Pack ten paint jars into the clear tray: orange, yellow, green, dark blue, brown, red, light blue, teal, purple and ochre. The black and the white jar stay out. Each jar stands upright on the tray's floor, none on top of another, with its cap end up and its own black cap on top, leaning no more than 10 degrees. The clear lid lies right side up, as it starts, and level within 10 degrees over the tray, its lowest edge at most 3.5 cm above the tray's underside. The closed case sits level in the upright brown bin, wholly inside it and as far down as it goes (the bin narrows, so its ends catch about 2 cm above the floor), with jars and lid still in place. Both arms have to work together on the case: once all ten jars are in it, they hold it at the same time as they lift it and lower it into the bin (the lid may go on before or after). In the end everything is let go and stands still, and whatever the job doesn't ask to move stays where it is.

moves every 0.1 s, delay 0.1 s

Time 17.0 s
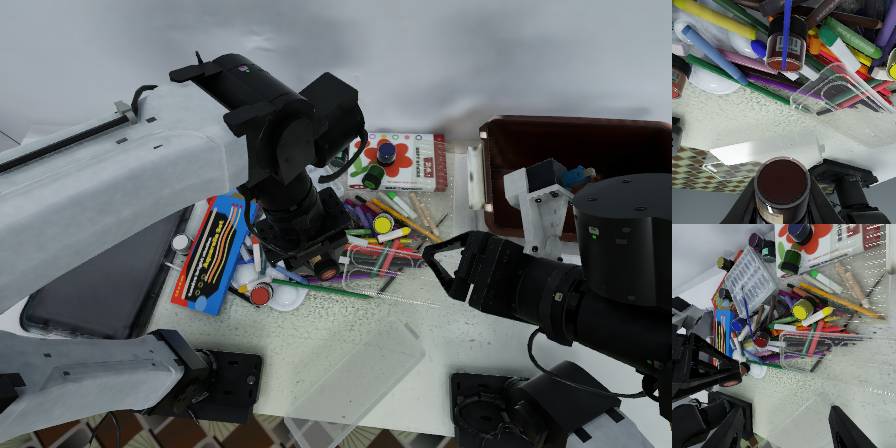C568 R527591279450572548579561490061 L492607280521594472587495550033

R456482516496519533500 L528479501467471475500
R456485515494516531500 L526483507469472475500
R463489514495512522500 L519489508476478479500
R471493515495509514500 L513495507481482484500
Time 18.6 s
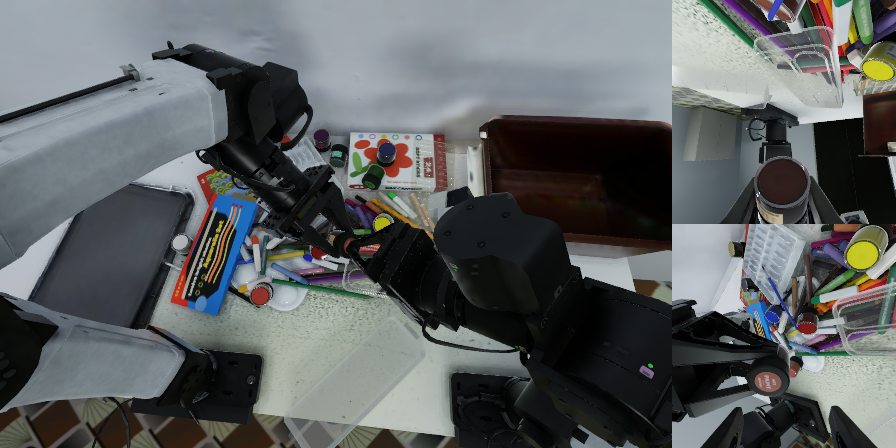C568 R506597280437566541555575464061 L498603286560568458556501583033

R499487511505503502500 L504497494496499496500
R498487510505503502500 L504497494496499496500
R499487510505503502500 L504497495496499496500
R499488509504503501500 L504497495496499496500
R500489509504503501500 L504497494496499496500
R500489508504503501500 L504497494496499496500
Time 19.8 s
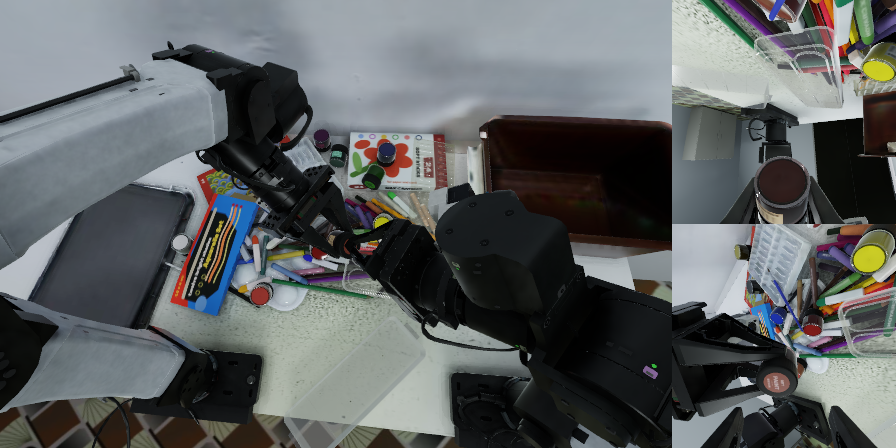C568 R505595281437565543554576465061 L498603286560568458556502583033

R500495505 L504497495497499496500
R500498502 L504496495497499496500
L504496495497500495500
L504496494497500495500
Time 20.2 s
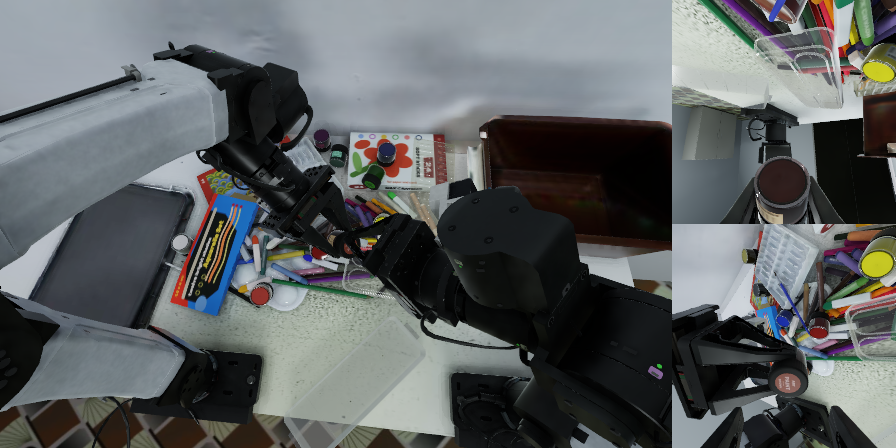C568 R505594282437563545553577466061 L498603286560568458556502583033

L504496494497500495500
R497500503499500499500 L503498495497500497500
R493501505498500498500 L501499496498500498500
R489508507495500495500 L501499496
R488515508493499493500 L502499496498500498500
R488516508493499493500 L502499496498500498500
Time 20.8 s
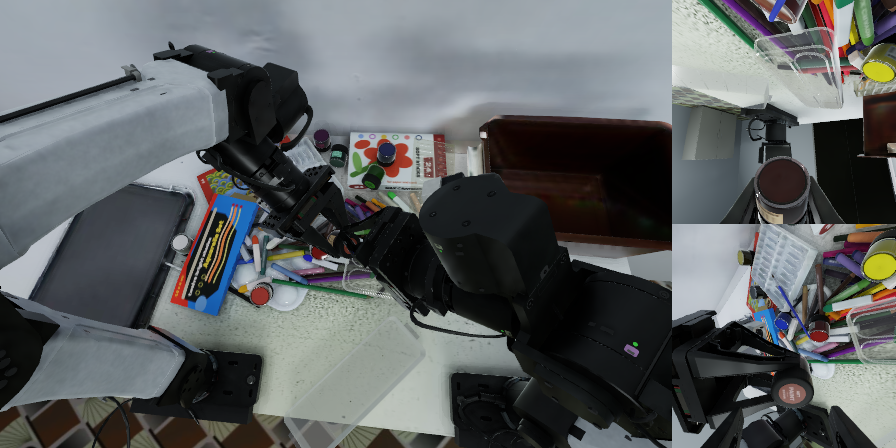C568 R502596285440568542557573462061 L498603286560568458556502583033

R489515505494499494500 L502499496498500498500
R492511502496499496500 L502499496498500498500
R494509500497499497500 L502499496498500498500
R497506499498499498465 L502499496498500498500
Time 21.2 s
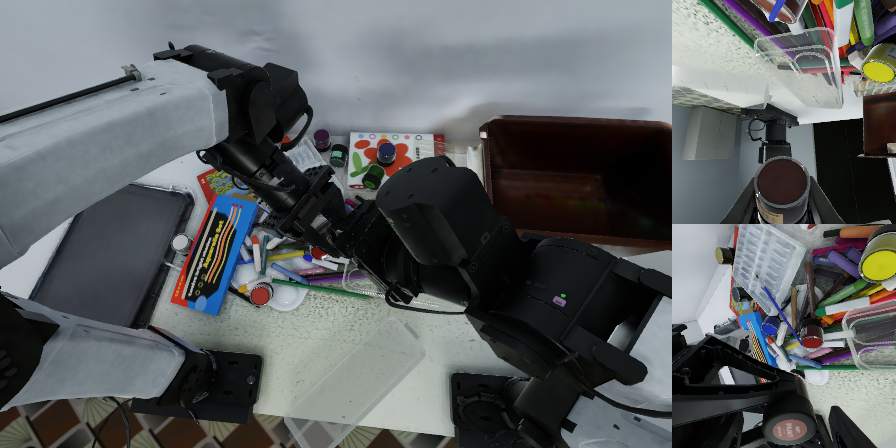C568 R500600286444574538561568458061 L498603286560568458556502583033

R498503499499499499465 L501499496
R499501499499499499481 L502499496
R499500499499499500493 L502498497
R499500499500499500493 L502498497
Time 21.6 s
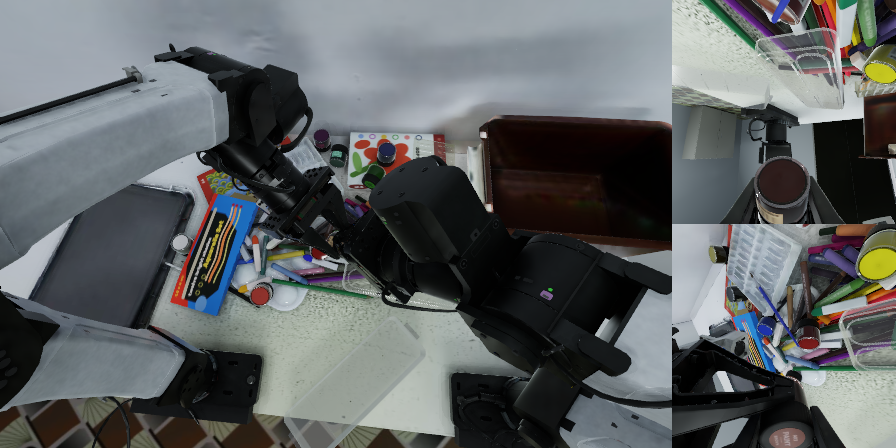C568 R499601286445575537562566458034 L498604285560567457556502583033

R498500499500499500493 L501498497
L501498497499500498518
L501498497499500498518
L501498497499500498512
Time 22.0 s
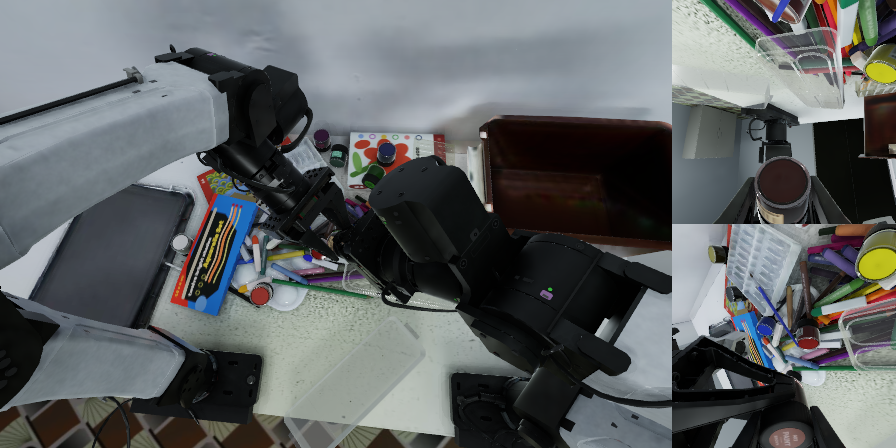C568 R499601286445575537562566458034 L498604285561567457556503583049

L501497498
R501500498 L495492502502497498500
R504500496 L489487506505494497500
R508496492503497500490 L479481511511491496500
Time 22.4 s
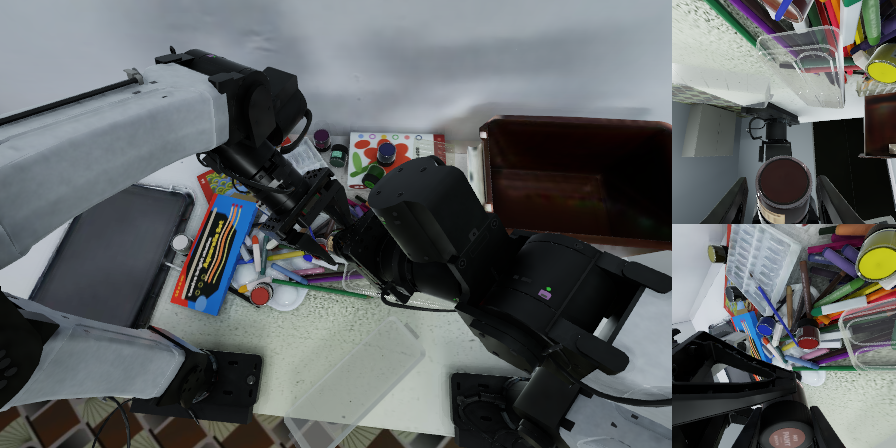C568 R499601286445575537562566458034 L497603286562567459554502584049

R512493489506495499490 L472477514518490496500
R515498481509486492490 L469489504524498502500
R517510474510478483490 L468505493528507509500
R518522466511470475490 L465521482533516515500
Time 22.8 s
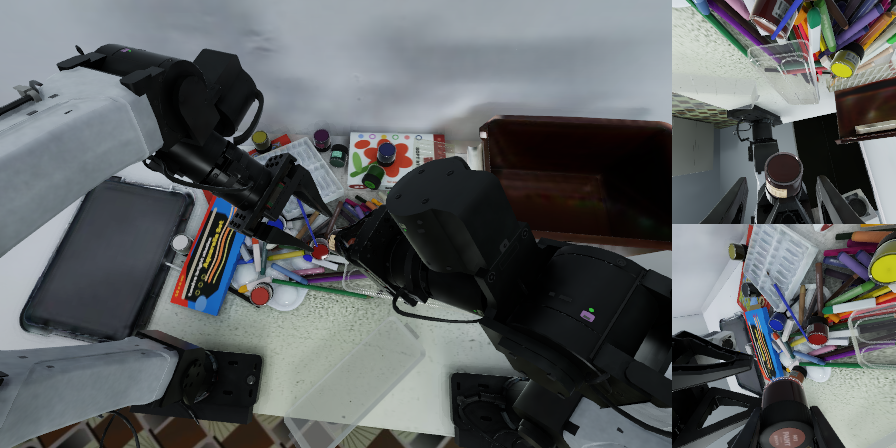C568 R501596284442571539566569470033 L489598287566572477547485587049

R519525462512464472490 L461528479538520519500
R521524460514460472490 L458531481543524521500
R523524461515458472490 L457532487545525522500
R525527462516457473490 L457534496545523523500
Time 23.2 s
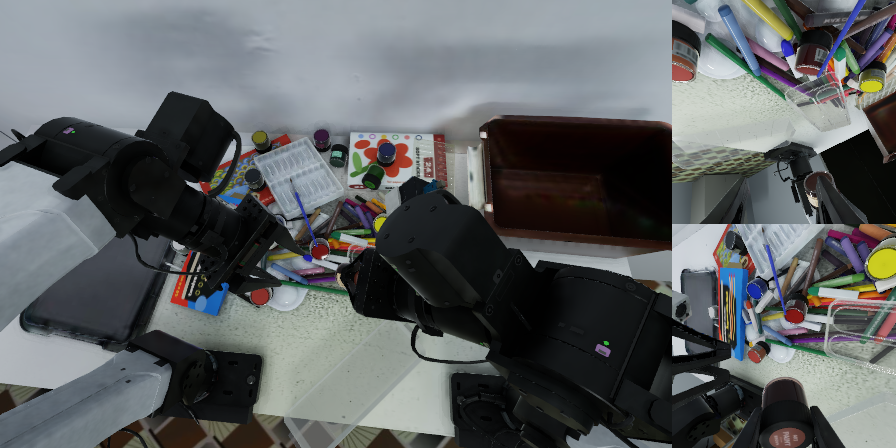C568 R503600273447580529584553507033 L477607276548587493567468567049

R528531463516456473490 L457536502543522523500
R531537465515456473490 L465530508538518520500
R532538466514456474490 L472523511533515516500
R530537471511461477490 L483511514524510511500
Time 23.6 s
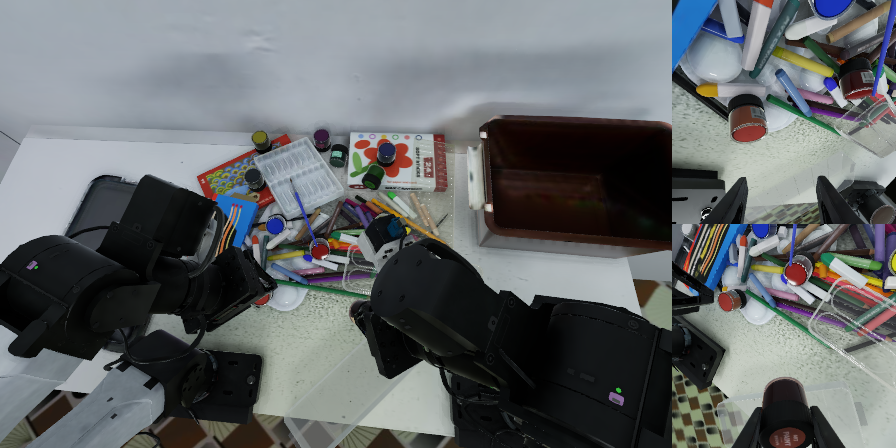C568 R506606264453585522582533546033 L467617272534593513583463543049

R527533474509465481490 L491504515517506507500
R521526482505476485490 L496501514508504506500
R515520487502484487490 L499502512503503506500
R511517493500491488490 L499503510501502505500
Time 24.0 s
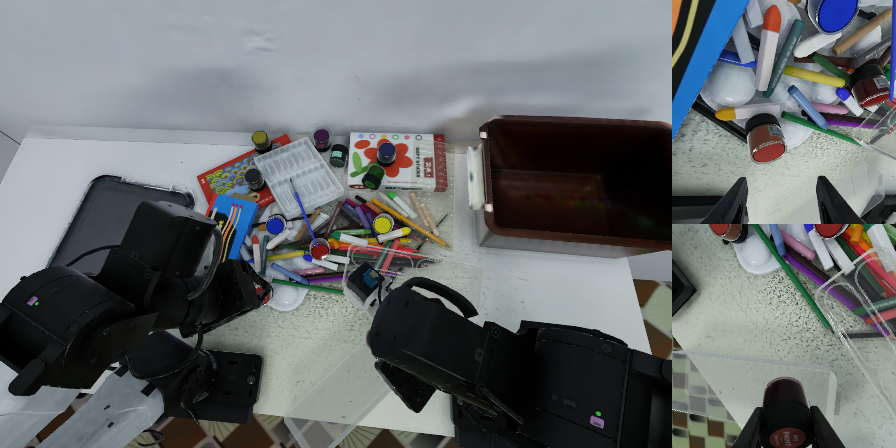C568 R510613257460590517567516572033 L464620272529594520588466534049

R510518495498495488490 L500501510502502504500
R510514497497497490490 L500496512505502502500
R509510497498498493490 L501494512507502501500
R507505497498499495490 L501494513507502501500
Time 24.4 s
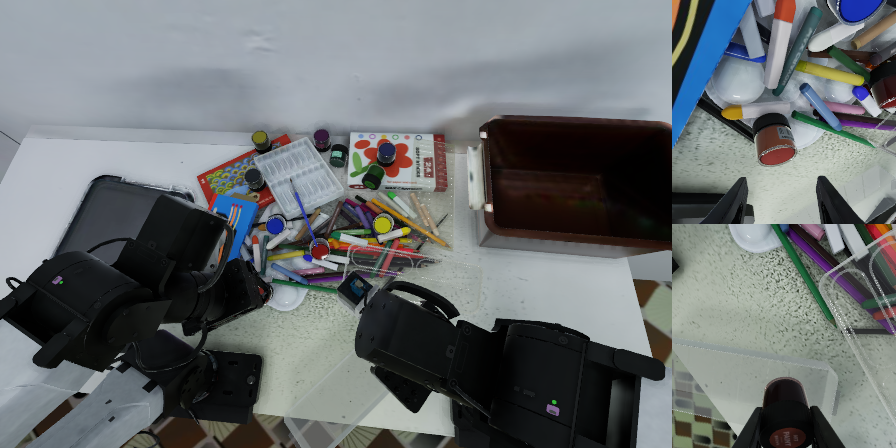C568 R511617256467593514564511576033 L464622271525596515589471535049

R507503497499499496490 L501493513507501500500
R507503497499499496490 L501494513507501500500
R507503497499499497490 L501493512507501500500
R507503497499499497490 L501493512507501500500
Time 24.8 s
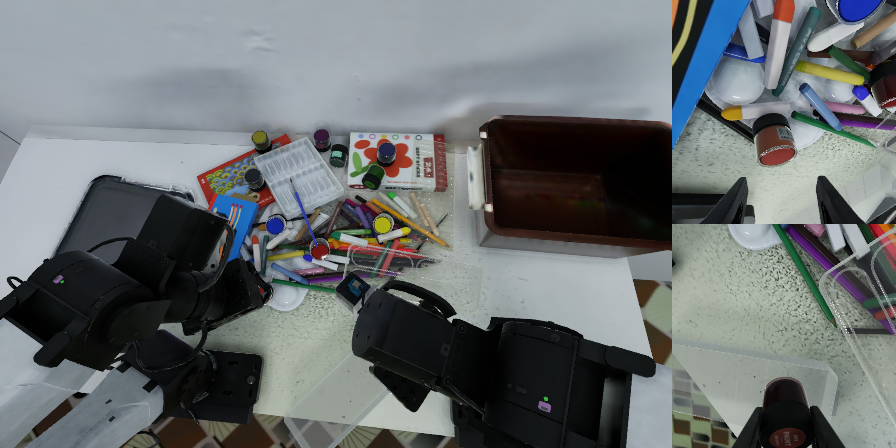C568 R511617257468594514564510576033 L464622271525596515589471534049

R507503497499499497490 L501494512507501500500
R507503497499499497490 L501493512507501500500
R507503497499499497490 L501494512507501500500
R507503497499500497490 L501494512507501500500
R506503498 L501494512507501500500
R504502498 L501494511507501500500
R503502499 L501494511507501500500
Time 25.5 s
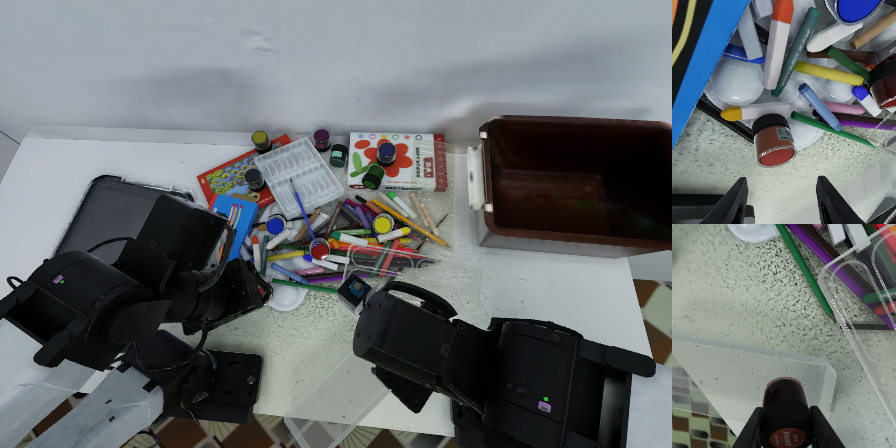C568 R512617256470594513564510576033 L464622272526595515590471533049

R503501499 L501494510506501500500
R503501499 L501494509506501501500
R503501499 L501494509505501501500
R502501499 L501494509505500500500
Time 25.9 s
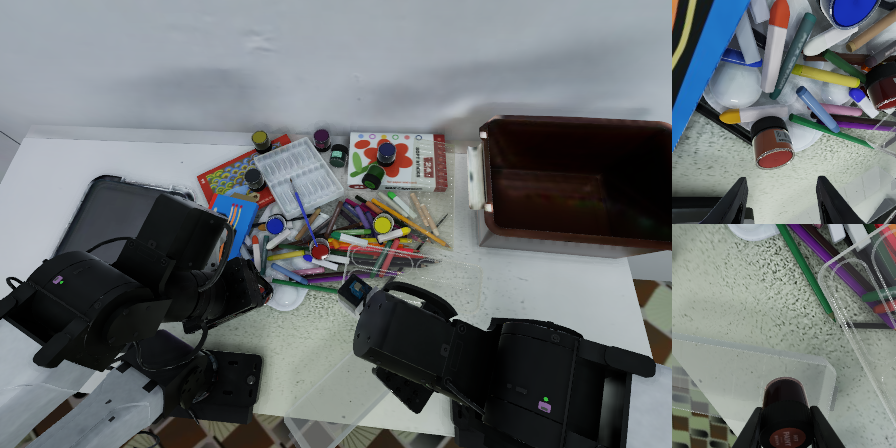C568 R512618256470595513564509576033 L464622272525595516590470533049

R502501499 L501494509505500500500
R502501499 L501494509505500500500
L501494509505501500500
R502501499 L501494509505500500500
L501494509505501500500
L502494509505501500500
L501494509505501500500
L501494508505500500500
L501494508505500500500
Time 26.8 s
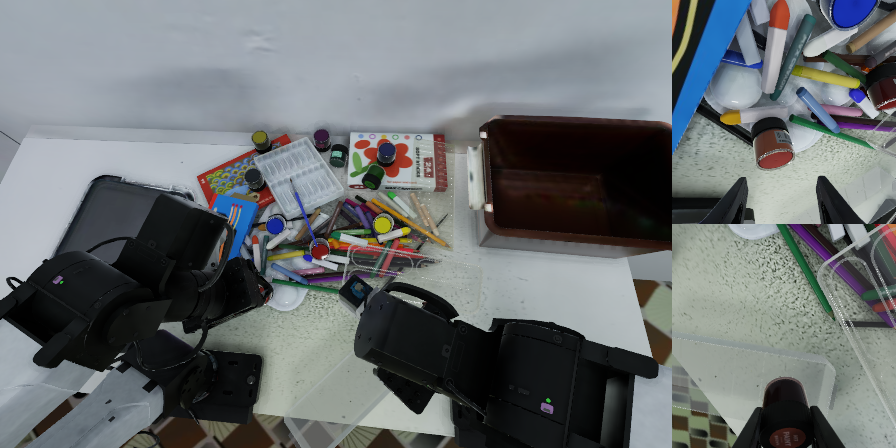C568 R512617256471595513564509576033 L464622272525595516590471533049

L501494508505500500500
R500503499498502498490 L502494509501500501500
R500505499497504497490 L504494510497501503500
R499509497496503494490 L504501509489501506500
R499513496495502492490 L503509506483501509500
R497512497495502491490 L502511504485501508500
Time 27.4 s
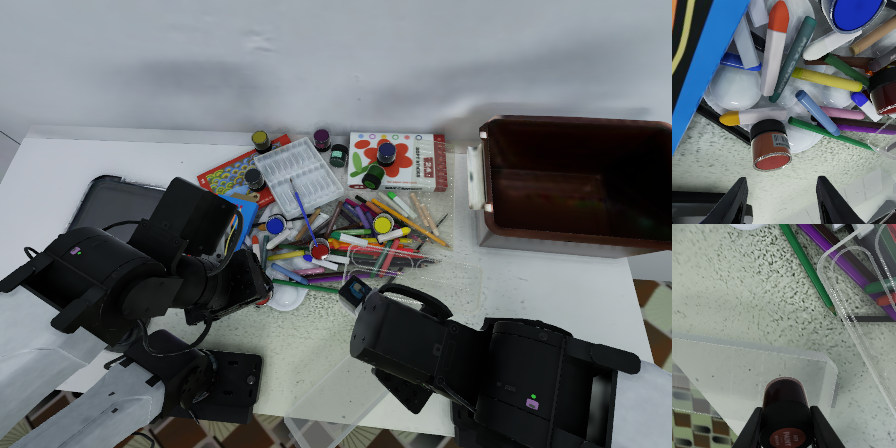C568 R513620255475596511566508575033 L465623273521598508591478535049

R494510500496502492490 L502507504490501506500
R492510502496501491490 L503505504493502505500
R492513503495501489490 L503506504492502505500
R494515503495501488490 L502510502489502506500
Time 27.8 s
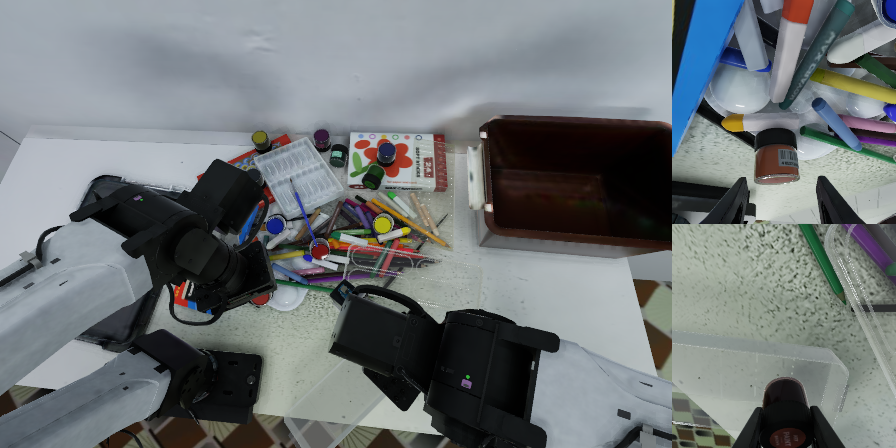C568 R513625254487599507567504574033 L465627274513599492592491537049

R495515503496502489490 L501512500488502506500
R497511508497504493490 L501508499492502505500
R499507512498507495490 L501504500495502503500
R501505516498509497490 L501501500498502502500
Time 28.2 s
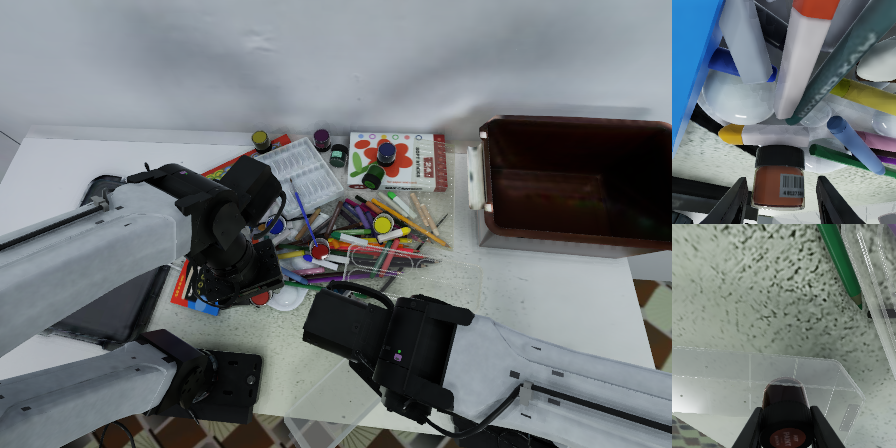C568 R512630255498600502568499574033 L465631273506598479593502537049

R502504517498510497490
R502503513499508498490 L501499500499501500476
R501502509499505498490 L500498501500501500476
R500501505499503499514 L500498501500501500487
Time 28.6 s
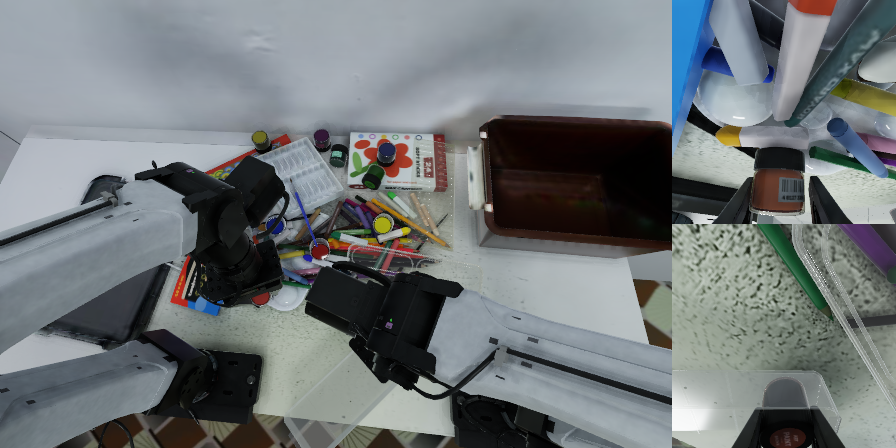C568 R513631259501600501573499568033 L465631273506597478593503536036

R500501504499502499507 L500498501500501501494
R499501503 L498495497498501502494
R499501503 L496491493495501503494
R500501503 L496477494495501502504
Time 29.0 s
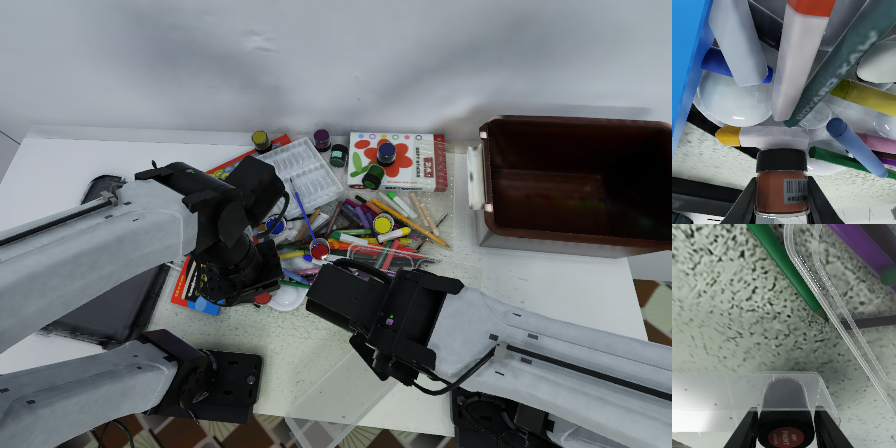C568 R513631260501600501574499567041 L465631273506597478593503536033

R500501503 L497464495496501502500
R501496501501501502500 L504461501500505497500
R502490500503501505500 L509464505503508492500
R501481500506501511500 L517473506506515485500
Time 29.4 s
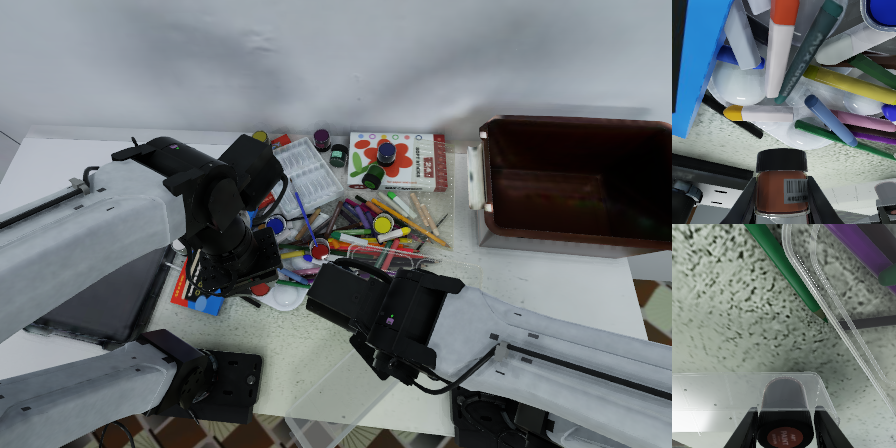C568 R513630260499600502574499567041 L467621276508598481594499533033

R501475500508501515500 L525478506508521480500
R501480500506501512520 L533478509512527475500
R501489500503501507520 L539476514517530471500
R503499498500501501511 L543473517522532469500
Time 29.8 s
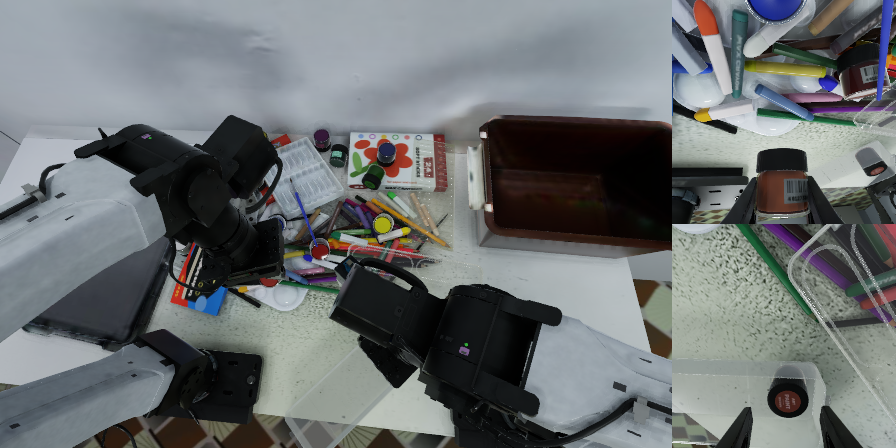C568 R512622261482598511574506567059 L474616278524596487597478512033

R504503497 L545471518525534469500
R500500497496504504500 L545470517528535469500
R496496496494507509500 L545470515529535469500
R492484501492514521500 L543469512531536470500
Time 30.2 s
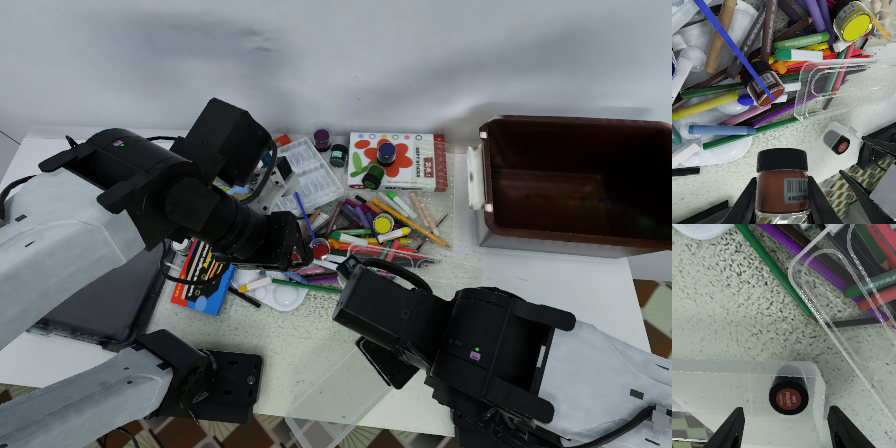C568 R512621260480597511575508566059 L485608283547588498586454476033

R488473506491520530500 L542470509533536470500
R487460514494525540500 L539471505535536471500
R486452518496525545500 L538470503537536471500
R490448519499522547500 L536469501540536472500
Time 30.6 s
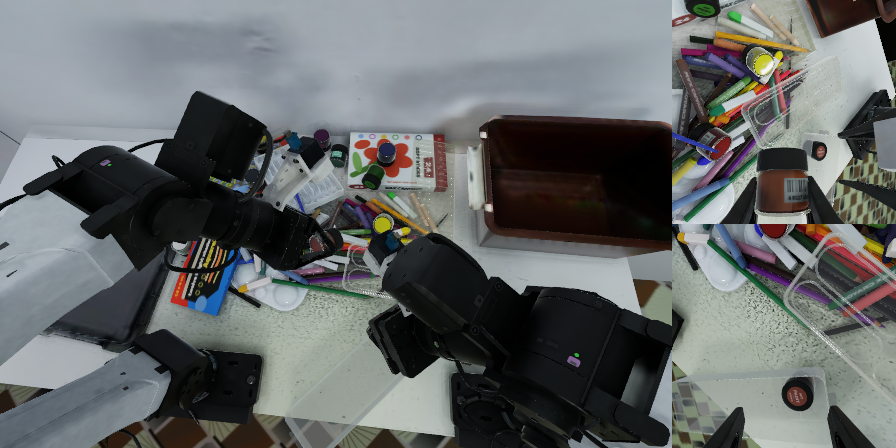C568 R512611265451586517581537545059 L494602285567574504560449438032

R492446519501519547500 L535468499542536471500
R496447515506514545500 L532469496544535471500
R499447512509511544500 L529469493546534471500
R504451509513508539500 L525469489548533471500
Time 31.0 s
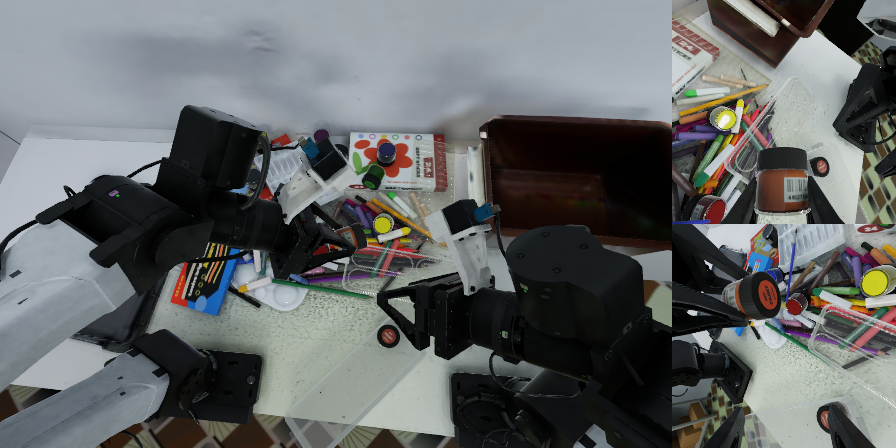C568 R515597272426555538566569530059 L501598284583556504526467409032

R508454507516507534500 L523468486550533470500
R507463504516504525500 L518473483548530472500
R507469501516503518500 L515478481546528474500
R500476499510499511500 L510483482537522479500
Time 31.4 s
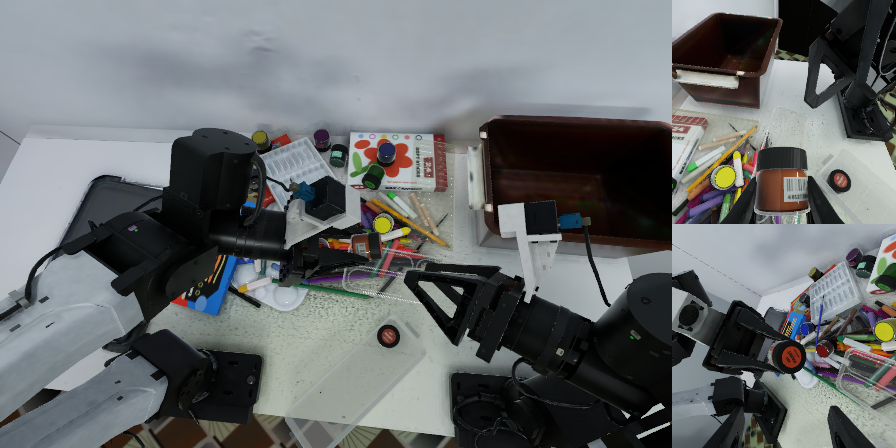C568 R521587274420526555550580535059 L506596280593536498497503400032

R496481499505497507500 L507487485528518483500
R489491502496493502500 L505487489519512488500
R485496504490491499500 L504488492513509491500
R485497503490491499500 L503490494508506493500
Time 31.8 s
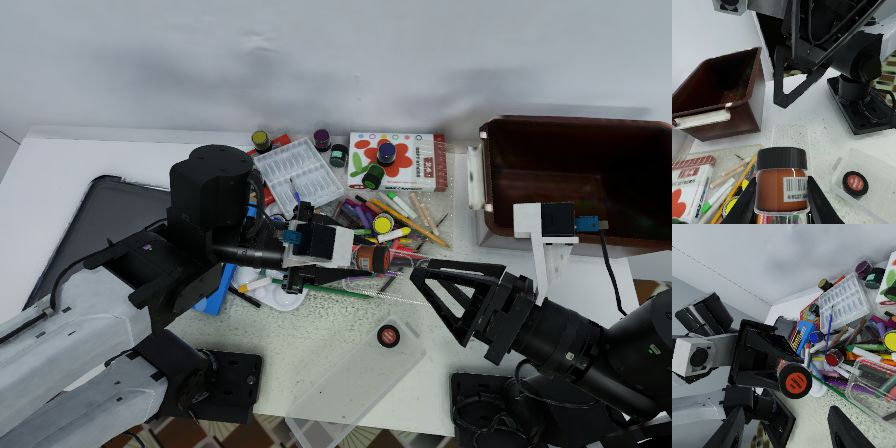C568 R520586275419525554547582533059 L507595278596529494487521403032

R487492501495492500500 L502491494506505494500
R492487500501495502500 L502493494505504495500
R494484500504496503500 L502493495504504496500
R495484500505497503500 L502493495504504496500
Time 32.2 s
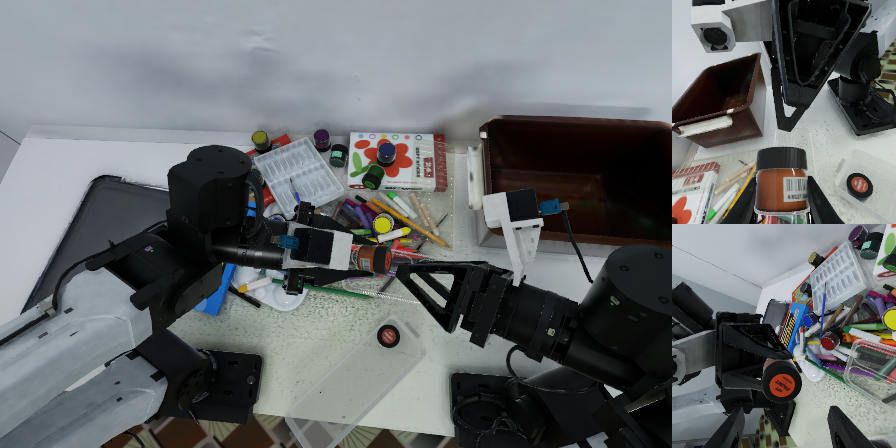C568 R518589276418534547549583526059 L507595277596527493487525404032

R495484500505497503500 L501493495503504496500
R496484501505497503500 L501493495503504496500
R496484502505498503500 L502493495503504496500
R497484502505498503500 L502493495504504496500
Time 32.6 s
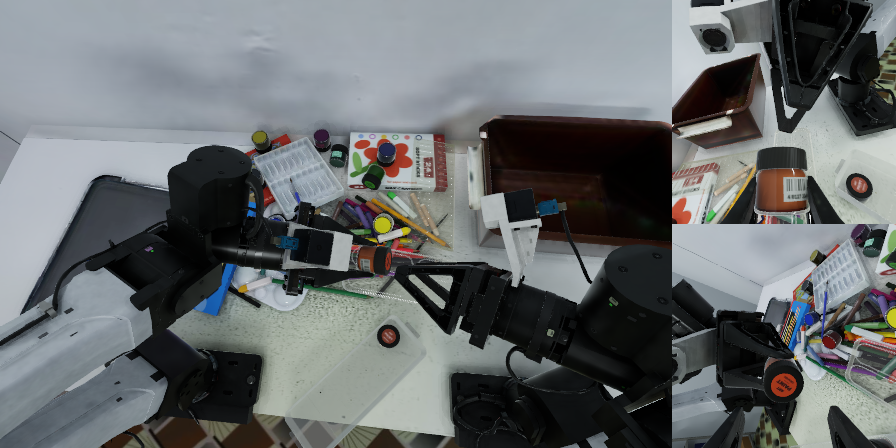C568 R517589275418534546549583526059 L507595277596527493486525404032

R497484502505498503500 L501493496504504497500
R497484502505498503500 L501493496503504497500
R497484501505498503500 L501493496503503497500
R497484501505498503500 L502493496503503496500
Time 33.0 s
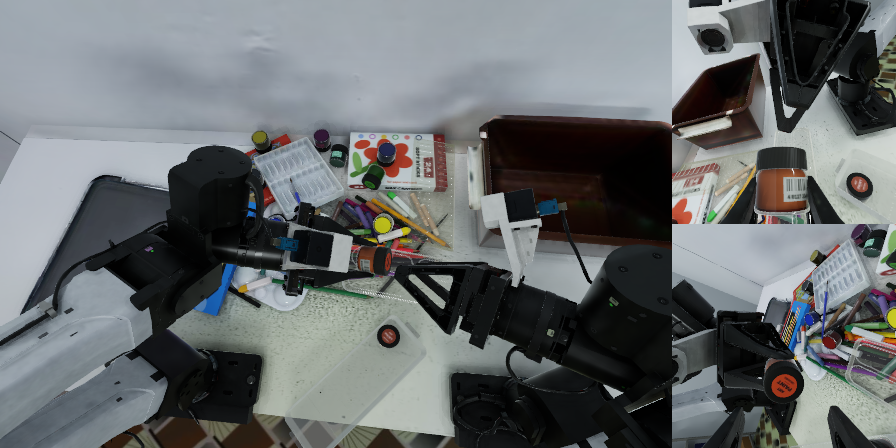C568 R517589275418533546548583526059 L507595277596527493486526404032

R497486501504498503500 L502493496503503496500
R497488501503498502500 L502493496503503496500
R497489501503498502500 L501494496502503497500
R497490501503498502500 L501494496502503497500
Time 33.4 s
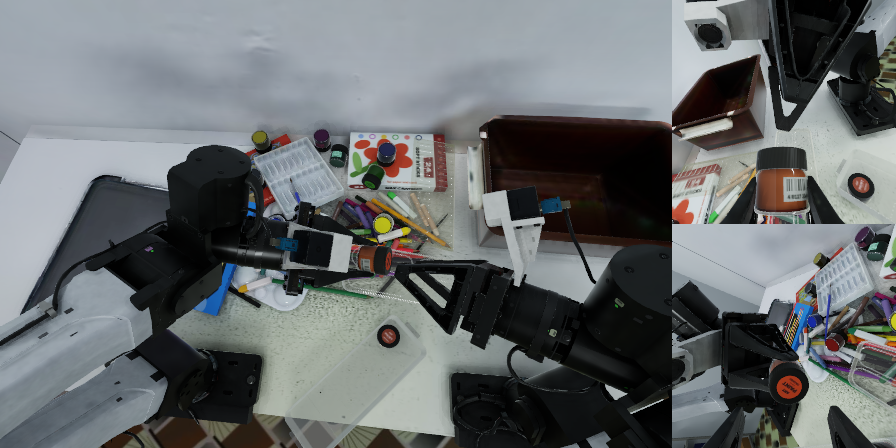C568 R517588275417532546548583528059 L507595277596526493486527405032

R498490501503498502500 L501494495502503497500
R498491501503498502500 L501494495502503497500
R497491500503498502500 L501494495502503497500
R497491500503498502500 L501494496502503497500
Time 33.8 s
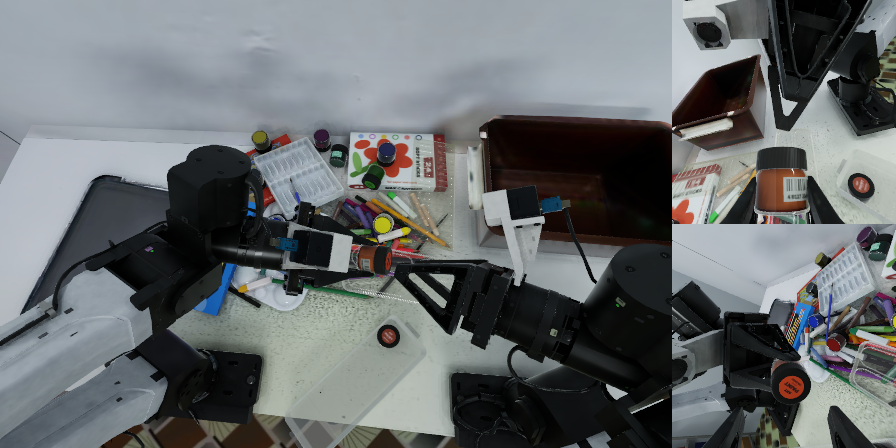C568 R517587275417532546547583528059 L507595277596526493486527405032

R497491501503498502500 L501494495502503497500
R498491501503499502500 L501495496502503497500
R498491501502499502500 L501495496502503497500
R498492501502499502500 L501495496502503497500
R498492501502499502500 L501495497502503498500
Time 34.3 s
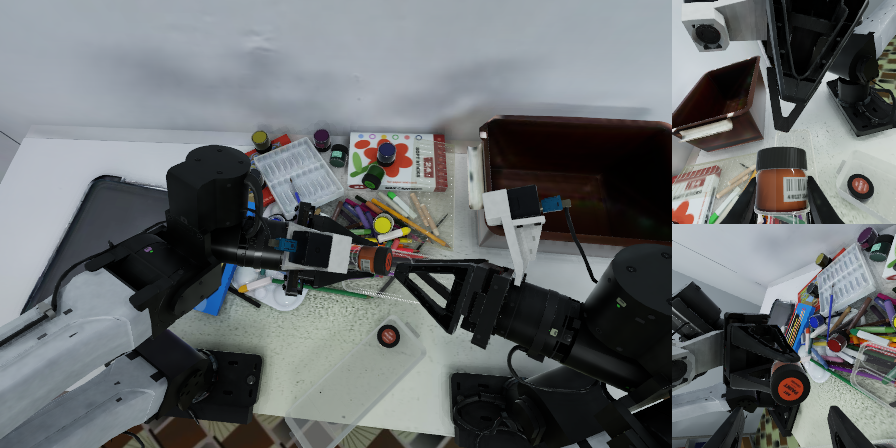C568 R517587275417532546547584528059 L507594277596526493486527405032

R498492501503499501500 L501496497502503498500
R496493503500498500500 L501497498501502499500
R494494506498497498500 L501499499500501499500
R490500509492495495500
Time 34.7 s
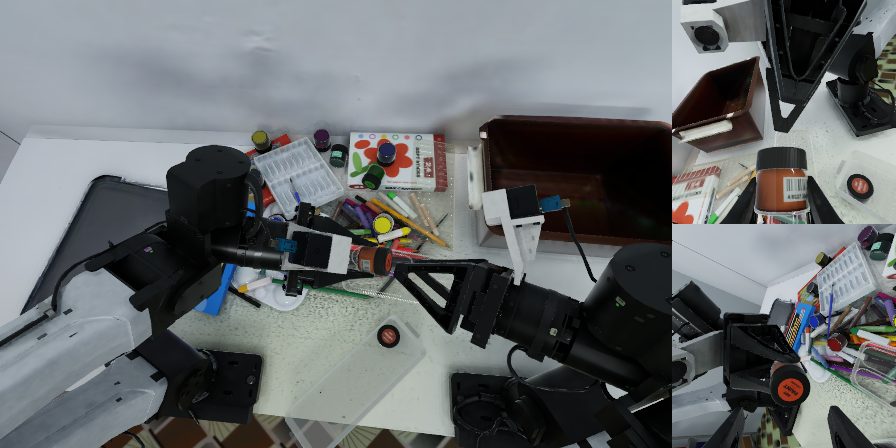C568 R516587276417533545548584526059 L507594277596526492485527405032

R486506509489494494500
R484507507489492494500 L501499499
R484505505492492495500
R487501504495494497500 L501498499
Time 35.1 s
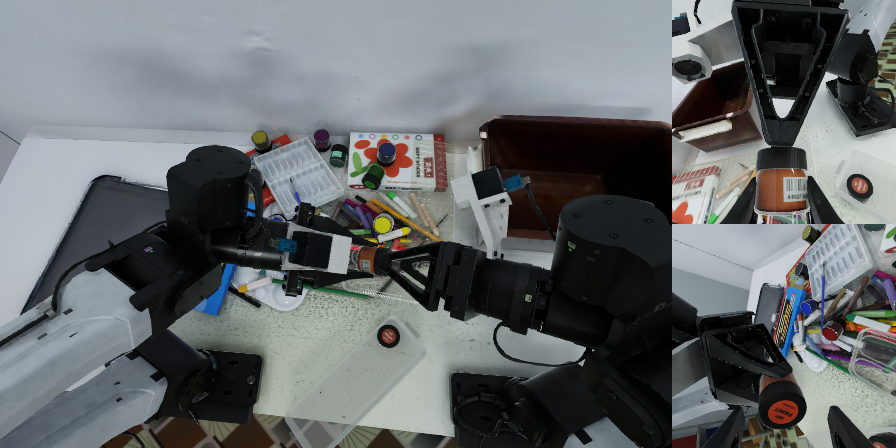C568 R512591279418546533553584516059 L507594277596526492485527405032

R488500502497494498500 L501498499
R493499501499496499466 L501498499
R495496502501497500466 L501499499
R498494501502498500481 L500498499
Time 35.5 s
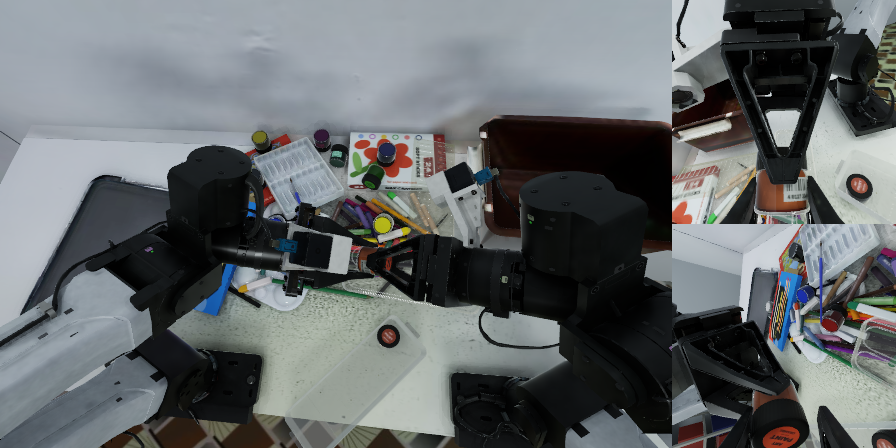C568 R509593279417549527554583513040 L507594277596526492485527405032

R500498503502500499492 L500498499
R500498503502500499492 L500498499
R500498503502500499492 L500498498
R500498503 L500497499501501499518
R500498503 L500497499501501499518
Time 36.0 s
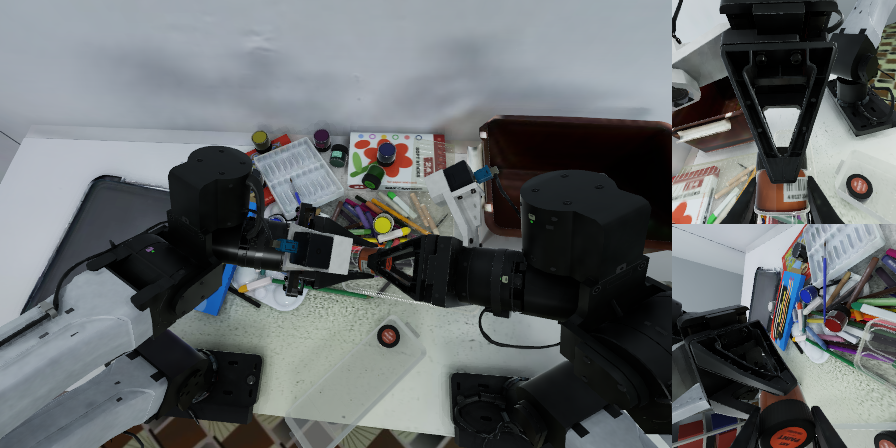C568 R509592279417549527553583514035 L507595277596526492485527405035

R500498503 L500498498501501499512
R500497502 L500498498
R500498501 L496499498501499499500
R501499500 L493501498502498498500
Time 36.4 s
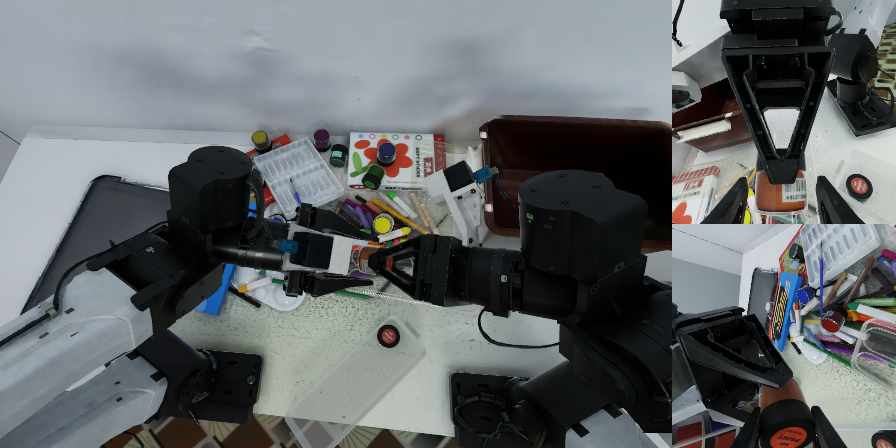C568 R509593279418550527554583513035 L507594277596526492485527405049

R507497500505503501490 L483500498506494496500
R513496499508505502490 L474498501509489495500
R513502495508504496490 L471493505511485494500
R512513493504502490490 L472490507511484494500
